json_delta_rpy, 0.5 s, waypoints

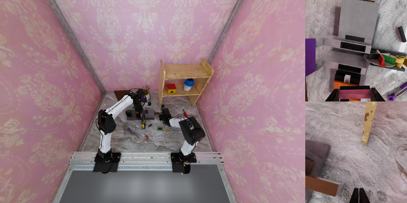R 391 -155 50, 71 17 -68, 22 -97 -1, 3. L 376 58 152, 14 -14 -98, -97 -20 -11, 43. Camera -111 -54 898, 62 0 -79, 0 -100 0

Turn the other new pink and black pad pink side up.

{"right": {"position": {"x": 3.0, "y": 0.9, "z": 2.9}, "rotation": {"roll": 0.1, "pitch": -0.7, "yaw": 0.1}, "grip": 0.02}, "left": {"position": {"x": 13.3, "y": -5.0, "z": -12.9}, "rotation": {"roll": -2.3, "pitch": 1.6, "yaw": -10.0}, "grip": 0.41}}
